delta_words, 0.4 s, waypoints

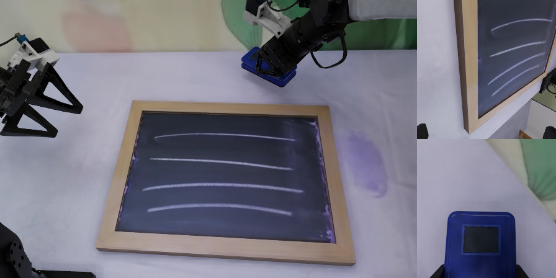R 110 476 521, -39 84 37, 66 -2 75, 54. L -248 403 321, 69 72 -6, 72 -69 -5, 93. Camera 534, -3 82 57, 100 3 0

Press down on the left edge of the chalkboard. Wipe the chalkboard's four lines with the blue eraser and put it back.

R left 2 up 19 away 7 tipaway 3 ccw 1 tipleft 3 close 41 L right 3 up 4 tipaway 1 tipright 1 open 1
